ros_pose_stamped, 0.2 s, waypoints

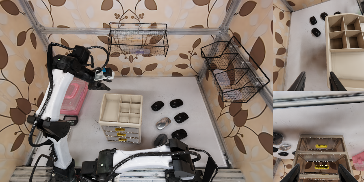R 70 33 151, 52 -5 -85, 9 100 -1, 67. L 349 93 344, 15 -67 -72, -96 6 -26, 42. Camera -129 -58 883, 63 1 -78, 1 -100 -1
right_pose: {position: {x: 0.0700, y: 0.0327, z: 0.1505}, orientation: {x: 0.041, y: 0.962, z: -0.014, w: 0.271}}
right_gripper: {position: 0.0675}
left_pose: {position: {x: 0.3485, y: 0.0934, z: 0.3441}, orientation: {x: 0.603, y: -0.706, z: 0.329, w: 0.172}}
left_gripper: {position: 0.0418}

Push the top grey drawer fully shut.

right_pose: {position: {x: 0.0707, y: 0.0326, z: 0.1496}, orientation: {x: 0.039, y: 0.961, z: -0.014, w: 0.273}}
right_gripper: {position: 0.0676}
left_pose: {position: {x: 0.3360, y: 0.0955, z: 0.3517}, orientation: {x: 0.601, y: -0.706, z: 0.329, w: 0.184}}
left_gripper: {position: 0.0422}
